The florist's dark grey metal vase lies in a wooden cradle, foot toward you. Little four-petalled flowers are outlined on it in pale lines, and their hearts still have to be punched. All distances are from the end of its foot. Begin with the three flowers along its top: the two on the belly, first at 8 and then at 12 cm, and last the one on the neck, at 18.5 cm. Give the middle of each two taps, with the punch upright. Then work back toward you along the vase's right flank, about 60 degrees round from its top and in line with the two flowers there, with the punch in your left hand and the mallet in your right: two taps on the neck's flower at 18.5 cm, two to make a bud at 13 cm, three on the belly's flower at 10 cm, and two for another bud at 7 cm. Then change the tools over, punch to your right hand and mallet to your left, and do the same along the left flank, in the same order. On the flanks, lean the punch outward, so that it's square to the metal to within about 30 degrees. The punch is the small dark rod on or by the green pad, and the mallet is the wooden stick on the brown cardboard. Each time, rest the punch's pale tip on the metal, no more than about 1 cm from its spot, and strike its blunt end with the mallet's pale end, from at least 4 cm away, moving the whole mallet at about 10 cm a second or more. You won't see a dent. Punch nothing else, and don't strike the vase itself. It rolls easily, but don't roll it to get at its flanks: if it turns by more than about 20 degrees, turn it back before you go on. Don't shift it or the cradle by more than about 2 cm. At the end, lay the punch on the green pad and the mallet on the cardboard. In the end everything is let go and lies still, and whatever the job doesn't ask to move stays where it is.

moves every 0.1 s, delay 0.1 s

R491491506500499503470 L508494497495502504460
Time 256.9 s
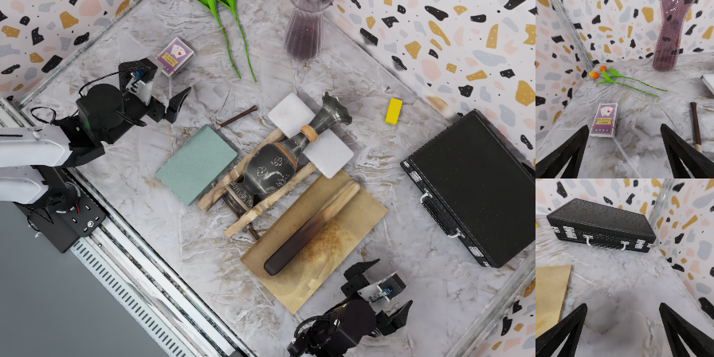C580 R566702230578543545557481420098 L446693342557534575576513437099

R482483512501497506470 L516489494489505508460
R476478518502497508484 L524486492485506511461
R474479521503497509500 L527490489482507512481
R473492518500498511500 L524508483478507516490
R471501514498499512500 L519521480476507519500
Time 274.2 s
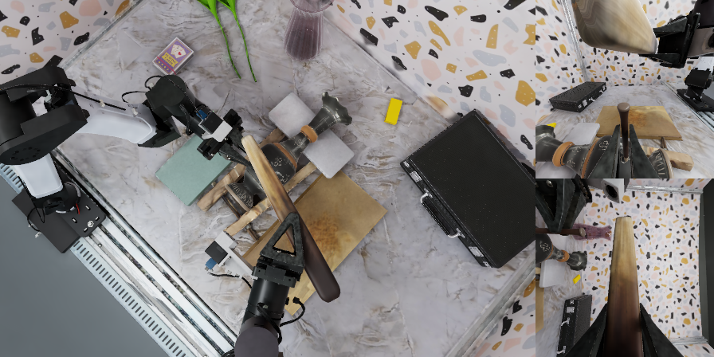C580 R508648261526498597497400499037 L495675285574496433434506425012

R499495499501500499490 L494485494506505490490
R498490497 L492483492507506488490
R498493497 L495488493506506491490
R497500497501500498490 L499494496505506494490
R497510498 L502501498503505497490
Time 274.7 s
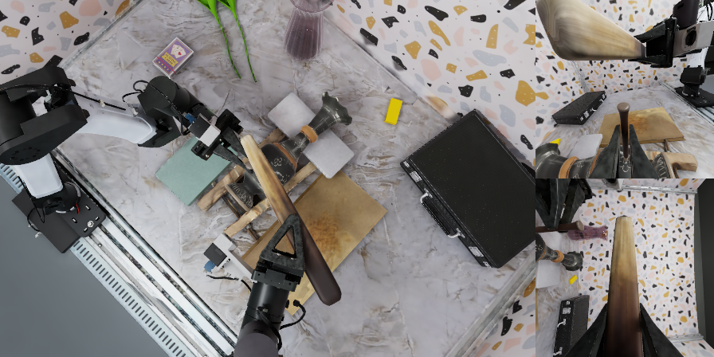C580 R508644260526495596497400496037 L493670283570492429431520430012

R497514499 L504505500502504499490
R498515498 L503508500501503501490
R499516499498501498490 L502507500
R499515499498501498490 L502505501
R500514499498501499490 L502505501
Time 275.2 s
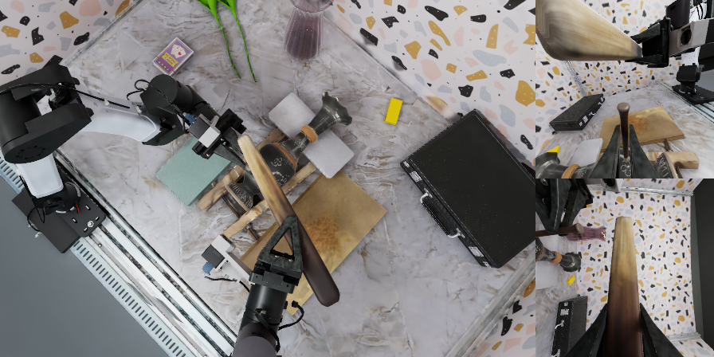C580 R507644260526493596496400494037 L494670283567492426429524434012

R500515500497501499490 L502505501
R500516500497501499490 L502506501
R499514500497501499490 L502506501
R499509500 L501504501
hold
